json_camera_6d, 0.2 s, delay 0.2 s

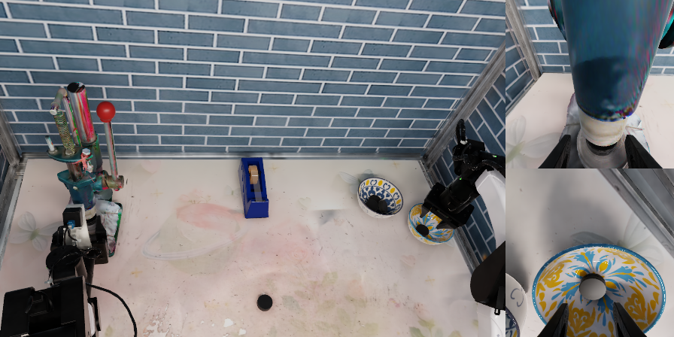R 454 128 1053, -13 54 83, 77 59 -26, 44. L -362 118 898, -19 -65 73, 98 -4 22, 54. Camera 888, 14 -62 -77
{"right": {"position": [0.454, 0.128, 1.053], "rotation": [0.627, -0.602, 0.495, 0.767, 0.587, -0.259], "gripper": 0.044}, "left": {"position": [-0.362, 0.118, 0.898], "rotation": [0.116, -0.758, -0.642, 0.975, -0.036, 0.218], "gripper": 0.054}}

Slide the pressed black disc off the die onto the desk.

{"right": {"position": [0.449, 0.148, 1.073], "rotation": [0.636, -0.580, 0.509, 0.760, 0.584, -0.285], "gripper": 0.043}, "left": {"position": [-0.363, 0.117, 0.912], "rotation": [0.105, -0.774, -0.624, 0.978, -0.034, 0.207], "gripper": 0.054}}
